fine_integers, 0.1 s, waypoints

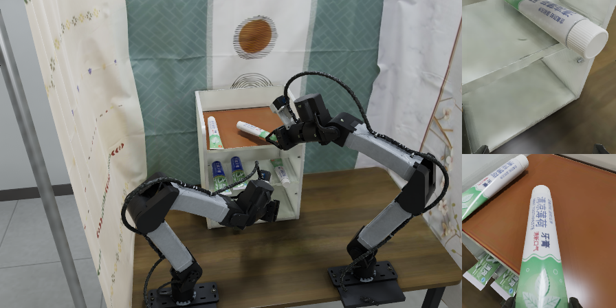R 263 -40 362, 71 52 -47, 59 -81 0, 38. L 206 -12 157, 77 -47 -43, -52 -85 -1, 69. Camera -862 248 1061, 83 -12 -55, -15 -99 -1
26298,-4046,36238,-23293,-7553,-13960,3780,20640,-1248,15654,23435,-6694,14867,6888

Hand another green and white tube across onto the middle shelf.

22969,-5862,39138,-20949,-9256,-14108,0,20157,-2770,20057,21761,-9351,13390,8782
